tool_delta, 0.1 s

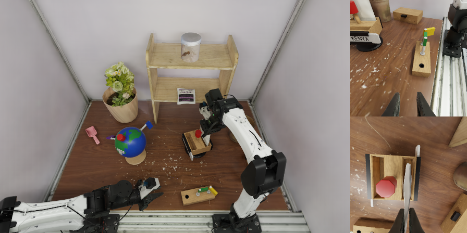R 158 688 482, -8 96 26, 94 -1 35, 5. L -68 763 226, 85 43 31, 34 1 -94, 25. Camera 883, 0 77 64, 100 0 0

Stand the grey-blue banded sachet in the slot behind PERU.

R504501511500506500495 L500500500500500500501
